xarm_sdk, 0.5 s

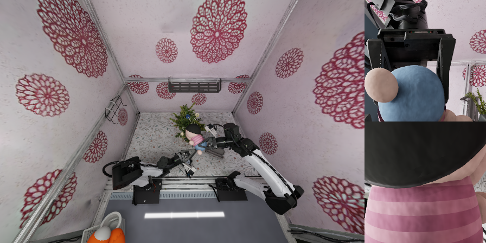R 151 -60 334, 3 94 -35, 43 -33 -84, 68. L 133 -18 294, 32 -85 42, 42 -27 -87, 89. Camera -132 61 892, 64 -1 -77, -1 -100 1
right.set_servo_cartesian([151.0, -59.6, 333.6, -112.7, -24.3, 7.9])
right.set_gripper_position(650)
left.set_servo_cartesian([132.6, -17.9, 293.8, -64.0, 15.7, -152.0])
left.set_gripper_position(845)

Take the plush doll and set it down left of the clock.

right.set_servo_cartesian([151.1, -59.7, 333.6, -112.7, -24.3, 8.0])
right.set_gripper_position(558)
left.set_servo_cartesian([137.3, -33.7, 314.5, -61.5, 15.9, -152.0])
left.set_gripper_position(846)
